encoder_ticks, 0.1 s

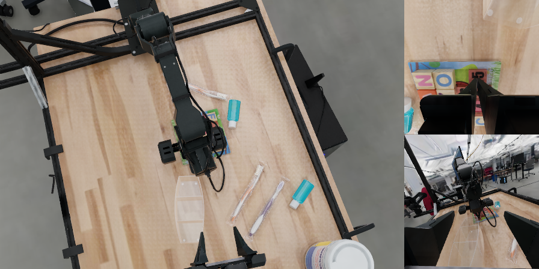R joints -5 0 -1 1 0 17, 26 -216 185, 11 99 -1, 95 -11 -28, 80. L joints 5 128 98 -60 0 6, 33 42 20, 0 2 -100, -100 3 0, 0. Camera -28 -254 1156, 9 28 -96, 96 -29 0
1992,2044,2036,2060,2048,2242,80,2099,3507,3158,1363,2050,2118,0

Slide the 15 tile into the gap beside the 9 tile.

1992,2044,2036,2060,2048,2242,80,2095,3512,3157,1360,2058,2110,0
